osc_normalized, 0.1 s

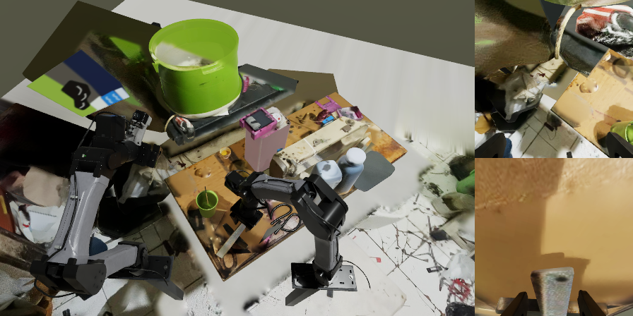R 161 -32 20, -23 15 -96, -57 -82 0, 46. L 294 278 309, 68 -14 -72, -28 -96 -8, 92. Camera -190 -31 993, 55 3 -83, 5 -100 0

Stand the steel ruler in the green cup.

[0.000, 0.000, 0.000, 0.001, -0.001, 0.005, 0.12, 0.000, 0.000, 0.000, 0.000, 0.000, 0.000, -1.00]
